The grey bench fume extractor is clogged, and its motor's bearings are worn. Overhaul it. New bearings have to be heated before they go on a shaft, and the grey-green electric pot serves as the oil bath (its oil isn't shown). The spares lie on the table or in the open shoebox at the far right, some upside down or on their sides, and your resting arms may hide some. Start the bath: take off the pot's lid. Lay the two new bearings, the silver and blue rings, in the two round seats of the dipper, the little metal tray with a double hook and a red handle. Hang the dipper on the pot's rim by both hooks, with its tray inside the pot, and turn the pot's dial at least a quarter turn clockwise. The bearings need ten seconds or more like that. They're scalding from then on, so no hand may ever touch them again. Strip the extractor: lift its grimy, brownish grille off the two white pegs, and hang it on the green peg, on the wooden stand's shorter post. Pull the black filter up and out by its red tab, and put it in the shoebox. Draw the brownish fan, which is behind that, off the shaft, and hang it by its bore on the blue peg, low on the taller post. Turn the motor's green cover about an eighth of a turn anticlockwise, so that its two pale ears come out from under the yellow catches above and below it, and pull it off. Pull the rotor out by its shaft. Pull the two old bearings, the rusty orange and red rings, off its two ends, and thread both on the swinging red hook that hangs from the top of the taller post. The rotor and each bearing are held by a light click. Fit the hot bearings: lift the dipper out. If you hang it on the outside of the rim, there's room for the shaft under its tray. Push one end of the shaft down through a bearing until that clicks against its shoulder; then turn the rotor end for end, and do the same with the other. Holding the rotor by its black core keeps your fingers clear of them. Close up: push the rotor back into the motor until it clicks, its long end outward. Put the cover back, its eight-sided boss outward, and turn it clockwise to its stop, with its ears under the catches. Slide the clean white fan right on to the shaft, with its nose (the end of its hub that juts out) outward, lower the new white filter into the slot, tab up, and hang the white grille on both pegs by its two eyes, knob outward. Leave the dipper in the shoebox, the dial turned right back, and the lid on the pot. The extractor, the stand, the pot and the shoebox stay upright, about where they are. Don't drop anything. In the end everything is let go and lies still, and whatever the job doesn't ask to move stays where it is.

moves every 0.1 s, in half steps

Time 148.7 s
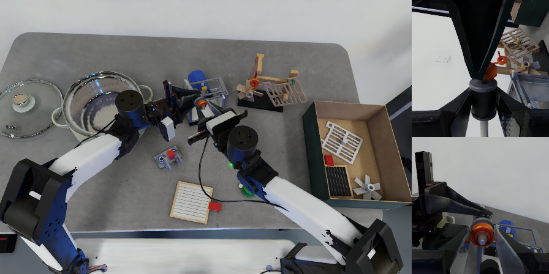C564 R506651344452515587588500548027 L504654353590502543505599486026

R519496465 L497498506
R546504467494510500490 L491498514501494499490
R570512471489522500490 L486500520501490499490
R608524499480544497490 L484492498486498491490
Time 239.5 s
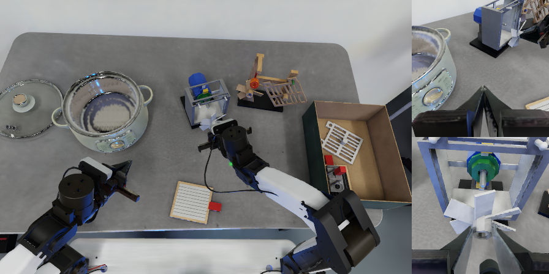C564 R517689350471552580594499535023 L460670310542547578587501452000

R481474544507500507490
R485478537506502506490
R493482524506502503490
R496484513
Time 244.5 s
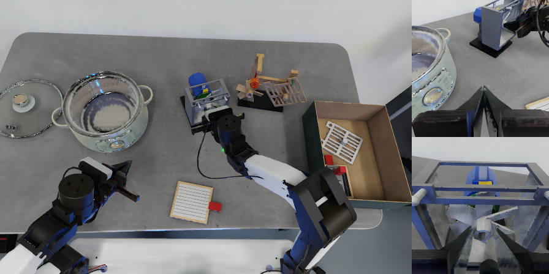C564 R512685364469538587595502533022 L460670310542547578587501452000

R494502511
R496502513
R496504507
R497502503
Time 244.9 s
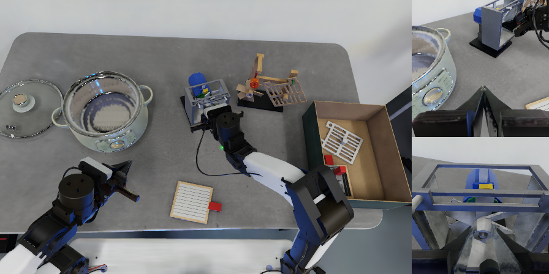C564 R512685365469538587594502533022 L460670310542547578587501452000

R500500500
hold
R500500497
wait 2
R500498497500500500514
R500500497500500500512
R501500499500500500509
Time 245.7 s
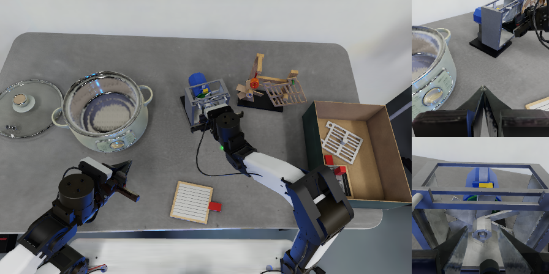C564 R512685365469538587594502533032 L460670310542547578587501452000

hold
hold
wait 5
R507500476
R516500454
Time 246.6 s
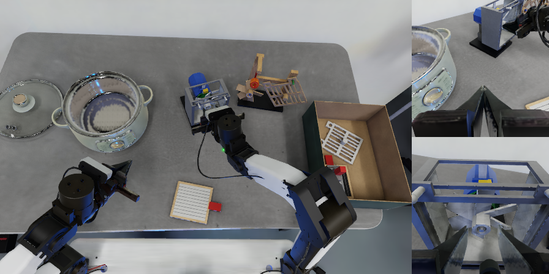C564 R513685362469539587594502533033 L460670310542547578587501452000

R519500437493508507509
R520502431486518514509
R521510427468534525506
R522518425456546535500
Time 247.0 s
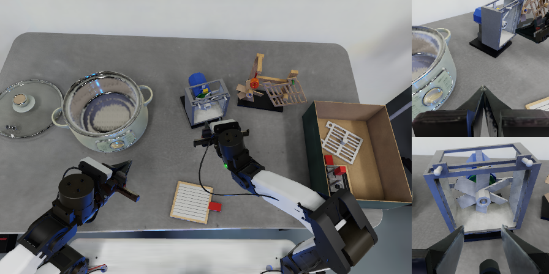C564 R515685349475545585597514521041 L460670310542547578587501452000

R524524424448554539500
R524526424447556540500
R525526423447558540500
R525524420448558539500
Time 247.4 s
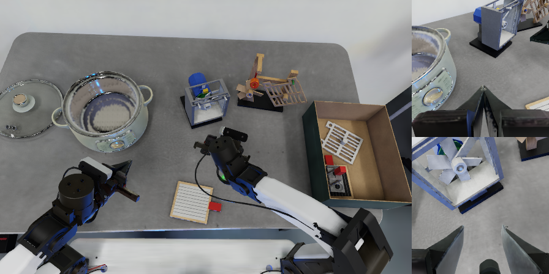C564 R518687335487566574590539482041 L460670310542547578587501452000

R525524420448558539500
R525522420448558539500
R523522417448556539500
R520520414448556539500
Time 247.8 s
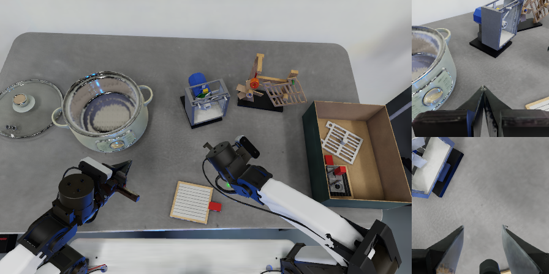C564 R522690321490583554565547441041 L460670310542547578587501452000

R518518415448556539500
R518516415448554539500
R518516415448554539500
R518518415447554537500
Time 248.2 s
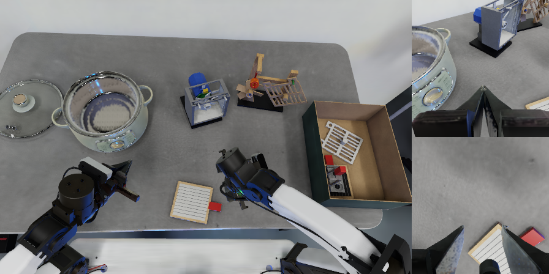C564 R524692306480593532530536412041 L460670310542547578587501452000

R518518415447554537500
R517516414447554537500
R514514422451550533500
R512512432456546529500
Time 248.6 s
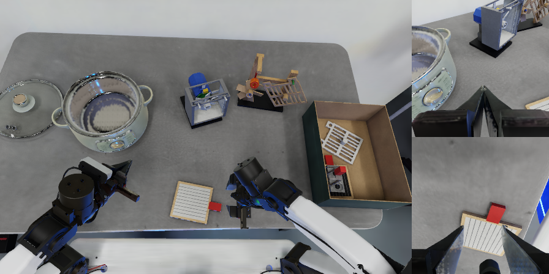C564 R527695293465593513495512401041 L460670310542547578587501452000

R505520453469532519500
R496528470480518511500
R492530489490510504500
R489528497494504500500
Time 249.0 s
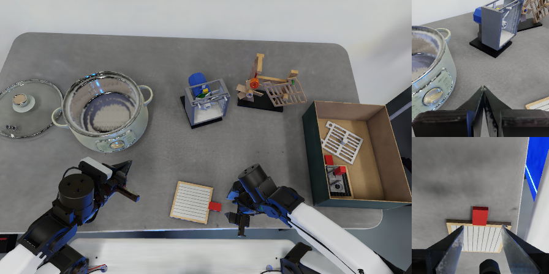C564 R526700288459591507483500401041 L460670310542547578587501452000

R493518498
R500508497
R504504496
R506504494
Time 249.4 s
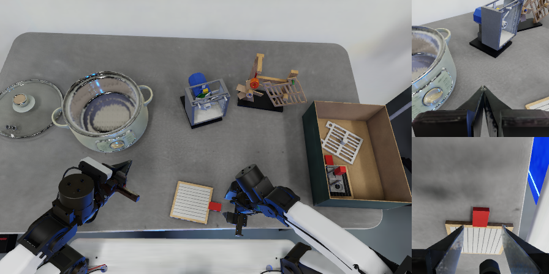C564 R525701289459591507483500401041 L460670310542547578587501452000

R506504494
R506504494
R504502496
R503502497
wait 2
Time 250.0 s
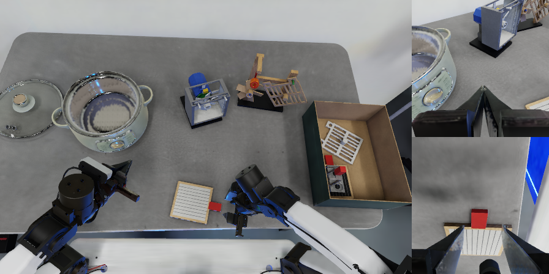C564 R525701288460591506483499402041 L460670310542547578587501452000

hold
R491514506501500501500
R481528510
R477538511
R476538509
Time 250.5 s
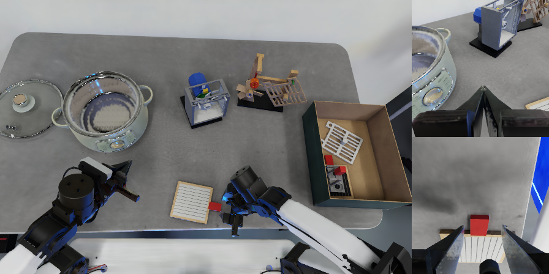C564 R523707289460591505483498401041 L460670310542547578587501452000

R483528508
R487520507
R493510504
R497504503
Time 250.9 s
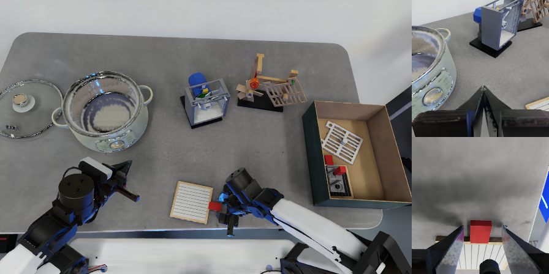C564 R521710289459591506483499401041 L460670310542547578587501452000

R499502501503502500460
R499502501503502500460
R500500503503500500472
R500500503501500501477
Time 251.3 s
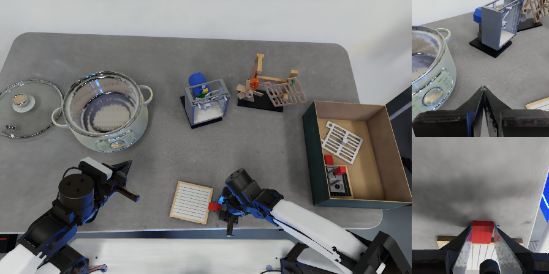C564 R521710289460591506482499402024 L460670310542547578587501452000

R501500501500500500477
R500500500500500500477
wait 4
R500476500 L512490519506508494540
R500454500 L523482536512518489540
R498430518510488493490 L541464563520534481540
R497420531520478483490 L555450580529544475540
